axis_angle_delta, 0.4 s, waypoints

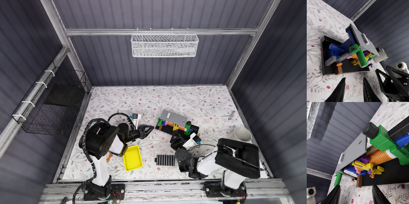R 260 -83 101, 99 4 -16, -11 -56 -82, 53. L 316 68 89, 46 -88 -14, -53 -39 75, 29. Camera -123 62 872, 63 -1 -78, -2 -100 0

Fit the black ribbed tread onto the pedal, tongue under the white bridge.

right position: -2.3 0.9 -0.8; rotation: -0.86 0.21 0.46 33.0; gripper: 8.6
left position: -1.1 1.3 -0.4; rotation: 0.42 -0.82 -0.40 32.2; gripper: 3.0
